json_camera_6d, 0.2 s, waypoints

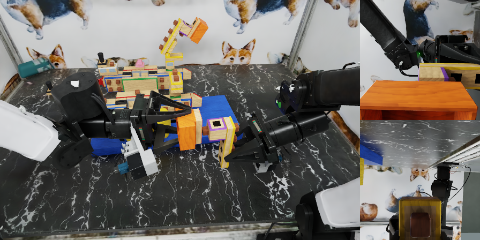R 102 67 492, -91 37 21, 12 70 -70, 31. L 9 7 432, 100 1 -7, 5 70 71, 64. Camera 505, 0 -74 -67
{"right": {"position": [0.102, 0.067, 0.492], "rotation": [0.402, 0.610, 0.683, 0.125, 0.703, -0.701], "gripper": 0.031}, "left": {"position": [0.009, 0.007, 0.432], "rotation": [-0.054, 0.709, -0.703, 0.045, 0.705, 0.708], "gripper": 0.064}}

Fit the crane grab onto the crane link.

{"right": {"position": [0.102, 0.067, 0.492], "rotation": [0.402, 0.612, 0.681, 0.123, 0.701, -0.703], "gripper": 0.000}, "left": {"position": [0.009, 0.006, 0.430], "rotation": [-0.067, 0.708, -0.703, 0.034, 0.706, 0.707], "gripper": 0.023}}
